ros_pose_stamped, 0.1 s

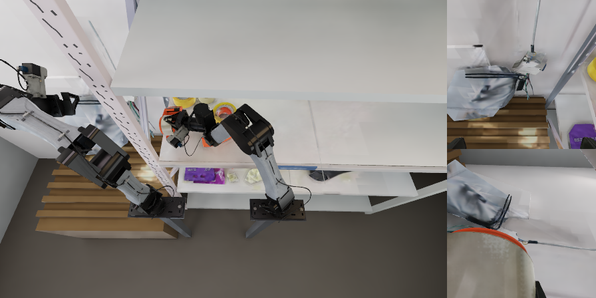R 338 219 103, 23 96 -14, 0 14 99, 15. L 273 505 304, 82 0 -57, 1 -100 2, 92. Camera -177 -15 851, 46 0 -89, 2 -100 1
right_pose: {position: {x: 0.3382, y: 0.2194, z: 0.1028}, orientation: {x: 0.076, y: 0.751, z: 0.651, w: 0.086}}
right_gripper: {position: 0.0148}
left_pose: {position: {x: 0.2733, y: 0.5050, z: 0.3042}, orientation: {x: 0.886, y: 0.009, z: 0.463, w: 0.006}}
left_gripper: {position: 0.0922}

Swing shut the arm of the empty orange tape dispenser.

right_pose: {position: {x: 0.3391, y: 0.2140, z: 0.0791}, orientation: {x: 0.083, y: 0.762, z: 0.638, w: 0.078}}
right_gripper: {position: 0.0000}
left_pose: {position: {x: 0.2733, y: 0.5050, z: 0.3043}, orientation: {x: 0.886, y: 0.009, z: 0.463, w: 0.006}}
